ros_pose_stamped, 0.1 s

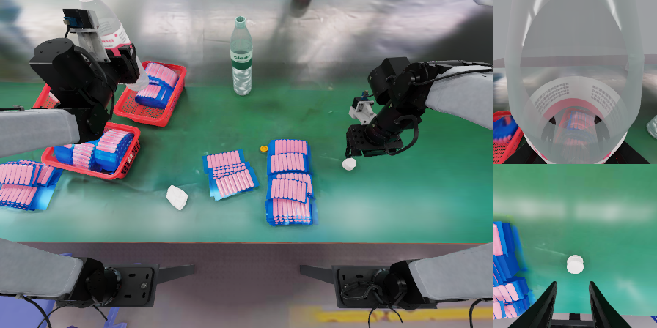R 306 -291 66, 0 -1 -100, 5 -100 1, 46. L 518 304 209, 99 0 -13, 0 -100 -2, 57. Camera 58 -6 553, 41 1 -91, 0 -100 -1
right_pose: {position: {x: 0.3056, y: -0.2907, z: 0.0662}, orientation: {x: 1.000, y: 0.026, z: -0.002, w: 0.004}}
right_gripper: {position: 0.0455}
left_pose: {position: {x: 0.5176, y: 0.3043, z: 0.2087}, orientation: {x: -0.751, y: 0.004, z: -0.660, w: 0.007}}
left_gripper: {position: 0.0566}

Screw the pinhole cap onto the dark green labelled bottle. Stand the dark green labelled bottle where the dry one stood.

right_pose: {position: {x: 0.3013, y: -0.2926, z: 0.0632}, orientation: {x: 1.000, y: 0.024, z: -0.008, w: 0.003}}
right_gripper: {position: 0.0461}
left_pose: {position: {x: 0.5142, y: 0.3390, z: 0.2176}, orientation: {x: -0.745, y: -0.023, z: -0.666, w: 0.018}}
left_gripper: {position: 0.0523}
